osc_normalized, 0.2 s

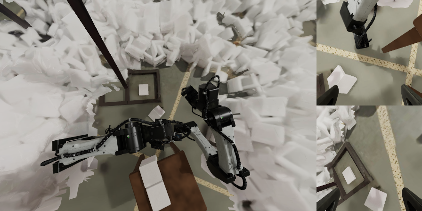R 220 -222 253, 60 9 -80, -56 -66 -49, 93. L 5 -54 272, -17 -50 -85, -98 21 7, 93. Camera 74 -6 772, 17 -5 -98, -8 -100 4

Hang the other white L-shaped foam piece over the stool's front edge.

[0.001, -0.015, 0.011, -0.005, -0.010, 0.001, -1.00, 0.101, -0.012, -0.130, 0.077, -0.003, 0.137, -1.00]
